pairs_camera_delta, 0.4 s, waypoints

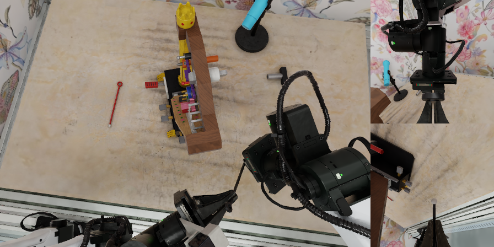R 142 85 571, -30 9 95, 51 85 8, 3. L 81 132 458, 86 -52 4, 51 86 8, 3. Camera 764, -1 -25 -97

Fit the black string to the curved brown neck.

R: position x=+0 y=+0 z=+0 grip=+11 | L: position x=+0 y=+1 z=+1 rotation rx=+0.0 ry=-0.1 rz=+0.0 grip=-3
